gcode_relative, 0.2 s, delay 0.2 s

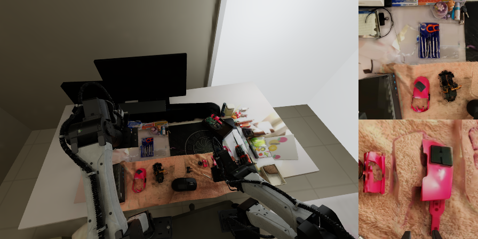R 209 -140 25, 43 6 -90, 10 -99 -2, 18. L 270 258 299, 46 1 -89, 0 -100 -1, 94. Camera -49 63 804, 62 -4 -79, -9 -100 -2

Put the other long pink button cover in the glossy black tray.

T1 G91 G1 X0.0 Y0.0 Z0.0 A-0.1 B-0.2 C-0.1 S19.4
